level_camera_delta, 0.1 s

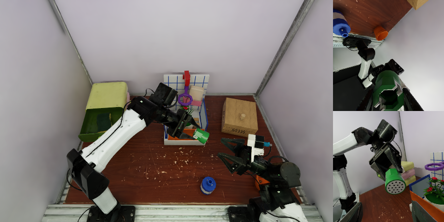R 194 558 283, -88 -18 44, 40 22 89, 67. L 98 552 346, 82 54 -16, 48 -53 70, 40. Camera 883, -1 78 63, 100 1 0

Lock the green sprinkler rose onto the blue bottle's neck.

R498501500500500502501 L508490483498503494488
